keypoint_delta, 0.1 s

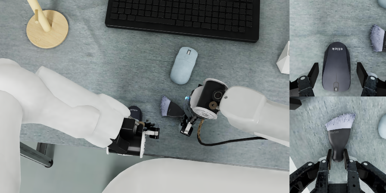R 111 962 240, -14 99 6, 39 0 92, 28. L -31 952 219, 4 91 42, 100 0 -9, 72. Camera 981, 0 96 29, 100 0 0

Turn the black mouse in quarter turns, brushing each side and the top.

R500500500511500526490500475 L499512499495502498504501496
